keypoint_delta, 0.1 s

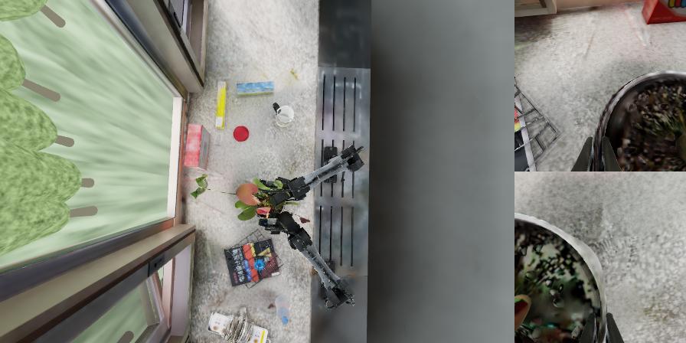R 82 1275 16, -37 93 8, 26 2 97, 11. L 33 1276 -137, -73 65 19, 22 -3 98, 10. Camera 1437, 0 100 7, 100 0 0

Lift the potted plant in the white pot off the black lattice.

R503471502490496508484496488 L500473499492491496496492514
